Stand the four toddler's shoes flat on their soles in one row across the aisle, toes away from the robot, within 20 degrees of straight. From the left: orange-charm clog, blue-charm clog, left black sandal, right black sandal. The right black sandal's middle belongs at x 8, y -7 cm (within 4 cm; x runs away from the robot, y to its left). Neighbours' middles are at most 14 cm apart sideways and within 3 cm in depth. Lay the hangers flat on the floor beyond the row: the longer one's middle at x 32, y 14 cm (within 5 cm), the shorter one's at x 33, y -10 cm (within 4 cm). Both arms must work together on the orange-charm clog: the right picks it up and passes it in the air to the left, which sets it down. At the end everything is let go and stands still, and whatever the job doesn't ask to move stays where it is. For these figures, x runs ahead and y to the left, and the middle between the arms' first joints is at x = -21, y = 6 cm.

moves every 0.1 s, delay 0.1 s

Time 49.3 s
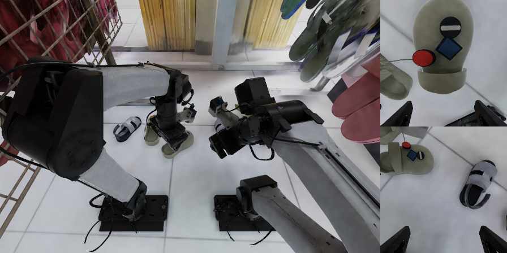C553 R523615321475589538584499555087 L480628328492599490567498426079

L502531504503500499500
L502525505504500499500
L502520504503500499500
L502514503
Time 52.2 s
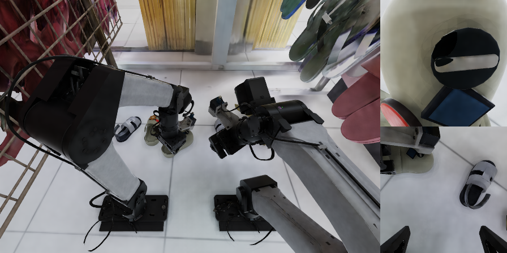C553 R523615321475589538584499555087 L481638330493599492571499430050

L512491527500451500490
L511494524499451500490
L509497520499456499490
L509499518500460499490
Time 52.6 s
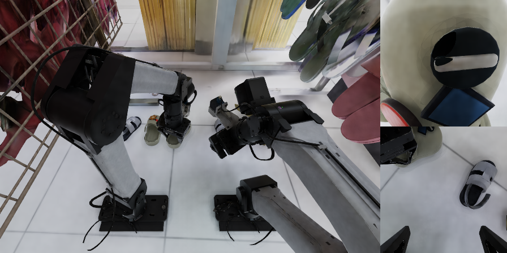C553 R523615321475589538584499555087 L484636338495599490593501463050

L506505513500470499490
L505510511500478499490
L504507510501486499490
L503503509502491499490
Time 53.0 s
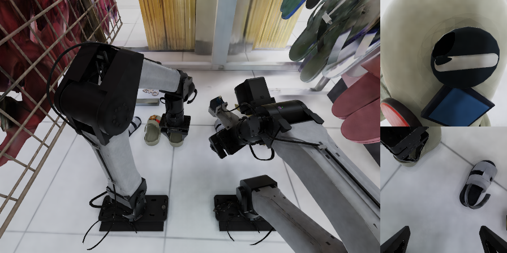C553 R523615321475589538584499555087 L485638340497599488599501489050

L503499508502494499490
L502498507502496499490
L502498506502496499490
L502498506502497499490
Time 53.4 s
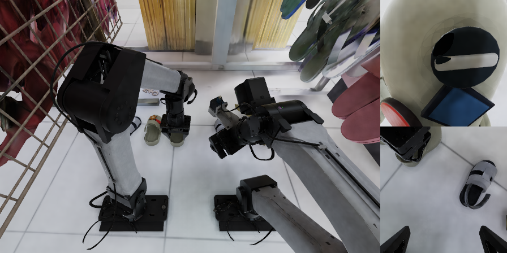C553 R523615321475589538584499555087 L485639340498599488600501492050

L502498505502497499490
L501498505
L501498504
L501498503
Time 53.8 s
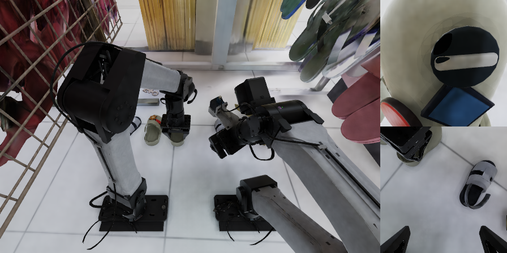C553 R523615321475589538584499555087 L485639341499599489600501495050

L501498502
hold
hold
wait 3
L500500500500501500518
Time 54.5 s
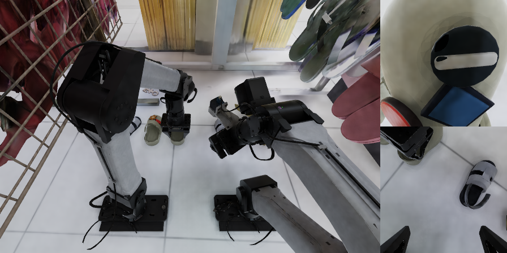C553 R523615321475589538584499555087 L485639342499599490600500496050

L500500500500501500518
L500500500500501500514
hold
hold
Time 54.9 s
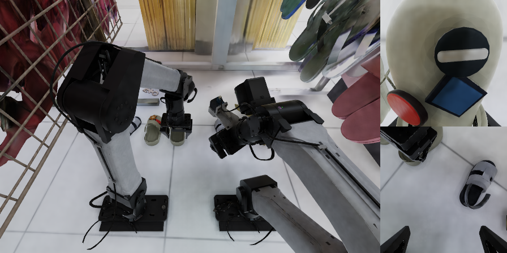C553 R523615321475589538584499555087 L485639342499599490600500496067

hold
L500485499
L499470500
L495447508502498501500
L490431513504495503500
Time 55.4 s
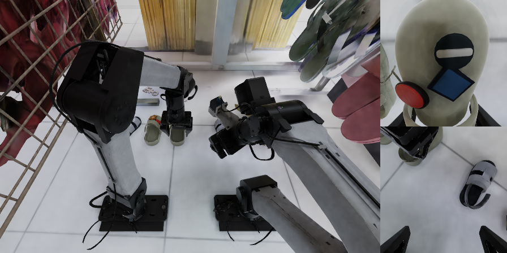C553 R523615321475589538584499555087 L486634343499600490600500496067

L476440531509488507500
L464458543513481511500
L454482553515475515500
L452496561517472517500
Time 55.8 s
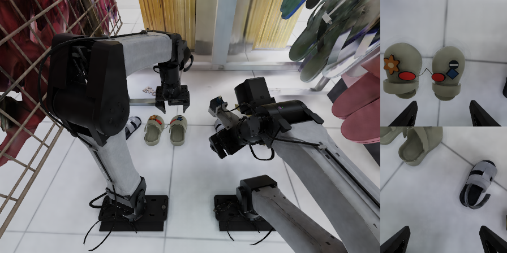C553 R523615321475589538584499555087 L482615357498600505600501507067

L453504569519471517500
L454504576523470516500
L454499581527469516500
L454496583529469516500
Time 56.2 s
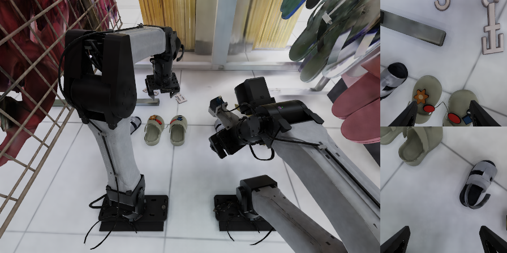C553 R523615321475589538584499555087 L469616376481596518593512535067

L453496583530468515500
L453497583531467515500
L455512575529469514500
L459526566527471513500
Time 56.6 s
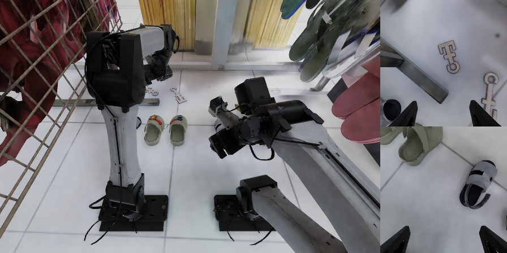C553 R523615321475589538584499555087 L457616401462586534577509563067

L471537543519479510500
L481539526514486507500
L489522514510492505500
L492509509508494504500
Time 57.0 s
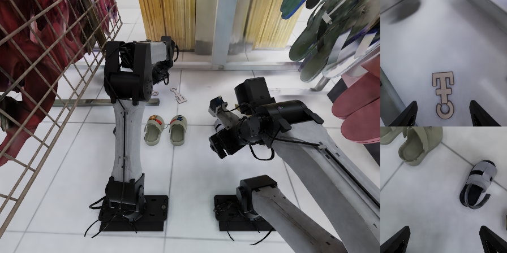C553 R523615321475589538584499555087 L450628413449577538564505576067

L493503506506495503500
L493505503504496503500
L494506502502497503500
L494506501501497503500
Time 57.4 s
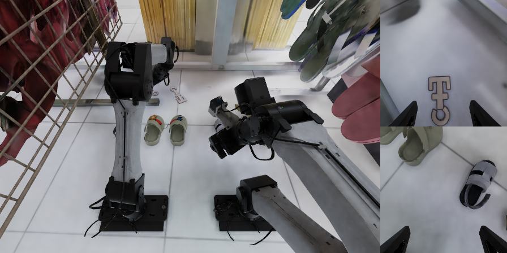C553 R523615321475589538584499555087 L450628414448575541563501578067

L495507499500497503500
L496507499
L497503499
hold
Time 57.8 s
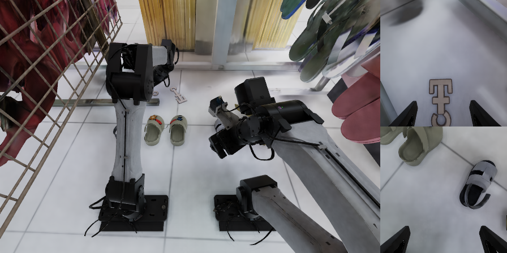C553 R523615321475589538584499555087 L449630415445573540561502579067

hold
hold
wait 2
L497507501
L493514502
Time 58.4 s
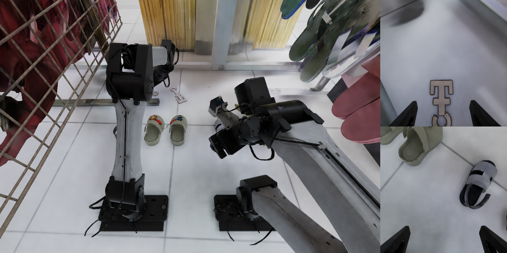C553 R523615321475589538584499555087 L448630415445573540560502580067

L492519503500499499500
L493522504
L497521505
L500518505
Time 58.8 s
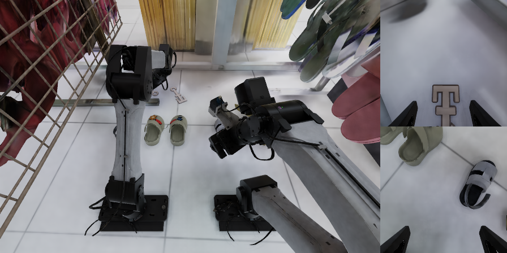C553 R523615321475589538584499555087 L445635415444573538558502581067

L502515505
L502513504
L501511504
L501510504
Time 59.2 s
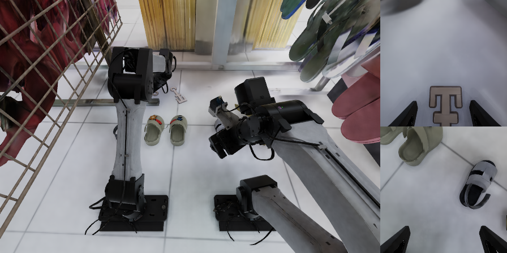C553 R523615321475589538584499555087 L445640415444573539558502581067

L501507503
L502505502
L502505501
L502505500
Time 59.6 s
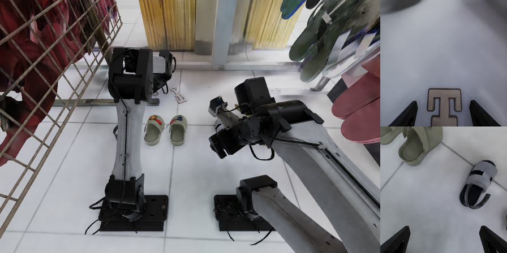C553 R523615321475589538584499555087 L444640416444572540558501582067

L502505500
L503505500
L502505500
L502505500
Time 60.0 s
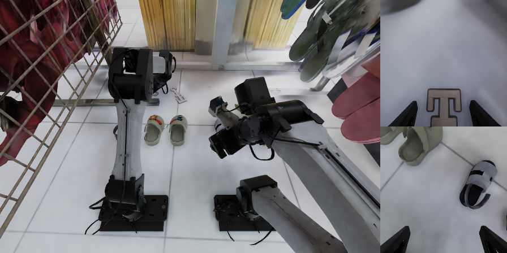C553 R523615321475589538584499555087 L444640416444572540559501581067

L502505500
L502505500
L502505500
L502504500
L502504499499501499460
